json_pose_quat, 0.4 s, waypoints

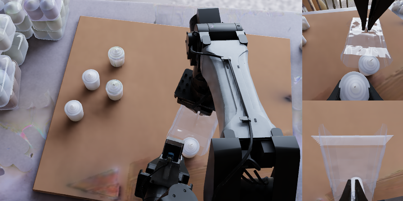R 391 -95 84, -1 -1 -100, -30 -95 1, 8. L 282 -46 57, 86 -15 -48, -18 -98 -1, 36. Camera 54 -27 806, 43 5 -90, 11 -99 0
{"right": {"position": [0.391, -0.095, 0.084], "rotation": [0.004, 0.988, -0.153, -0.006], "gripper": 0.008}, "left": {"position": [0.282, -0.046, 0.057], "rotation": [0.040, 0.857, -0.081, 0.507], "gripper": 0.036}}

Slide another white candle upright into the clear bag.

{"right": {"rotation": [0.003, 0.988, -0.153, -0.007], "gripper": 0.000}, "left": {"position": [0.307, -0.057, 0.055], "rotation": [0.029, 0.861, -0.061, 0.504], "gripper": 0.030}}
